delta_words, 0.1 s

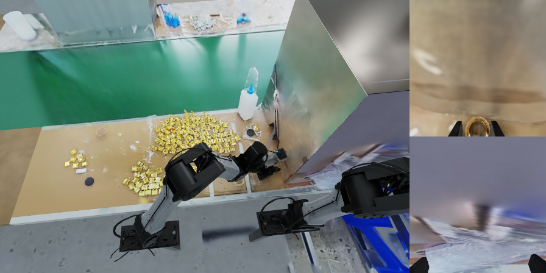R 556 617 252, -6 55 83, 100 -3 9, 95. L 276 819 329, 84 52 17, 19 0 -98, 29. Camera 840, -2 87 50, 100 2 0

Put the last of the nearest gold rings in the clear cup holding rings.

R right 0 L right 1 down 5 near 2 tipaway 0 open 1
